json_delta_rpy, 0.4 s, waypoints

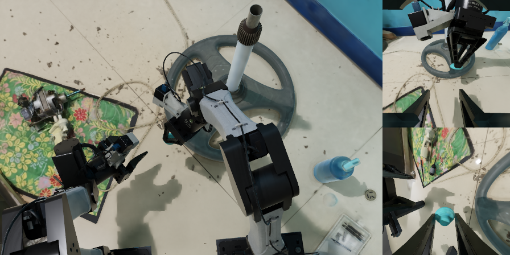R 312 9 191, -16 56 -81, 56 -63 -54, 36. L 288 98 205, 50 -73 -47, -83 -56 -3, 55. Camera 107 -25 1145, 23 -2 -97, -9 -100 0

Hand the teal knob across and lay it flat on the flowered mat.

{"right": {"position": {"x": 8.8, "y": 38.1, "z": 1.4}, "rotation": {"roll": 3.1, "pitch": 7.0, "yaw": -3.4}, "grip": 0.00}, "left": {"position": {"x": 0.0, "y": 0.5, "z": -0.2}, "rotation": {"roll": 0.0, "pitch": -0.3, "yaw": -0.5}, "grip": 0.61}}
